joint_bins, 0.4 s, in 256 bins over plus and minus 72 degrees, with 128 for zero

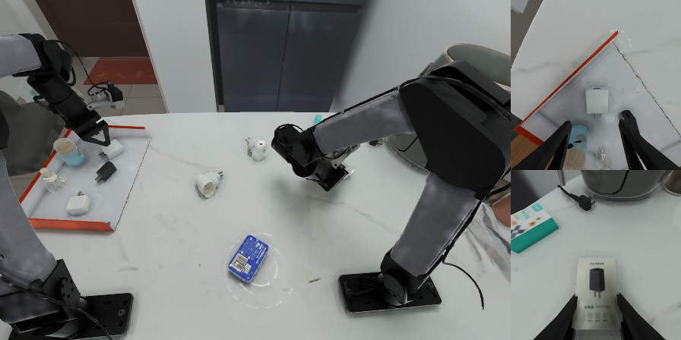R joints 31 104 52 -38 49 92, 299 -272 34, 36 -65 -67, -87 -49 0, 47. L joints 10 122 101 -64 8 56, 428 363 75, 10 -12 -99, -73 -68 1, 68. Camera -84 -2 563, 60 -8 -79, -9 -100 4

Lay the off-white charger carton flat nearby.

128 128 128 128 128 128 125 128 128 128 128 128 128 187
